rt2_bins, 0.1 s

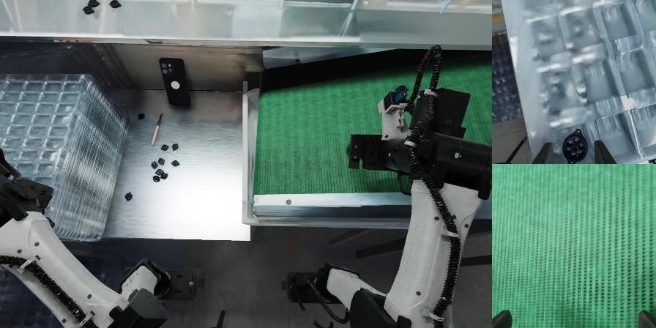R 276 -277 312, 49 0 -87, -1 -100 -1, 94. L 133 450 287, 12 55 -82, 98 -22 0, 31. Camera 7 -5 843, 40 0 -92, 2 -100 1

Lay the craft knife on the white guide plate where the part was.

0 128 128 128 128 128 128 0 136 122 133 129 127 120 169
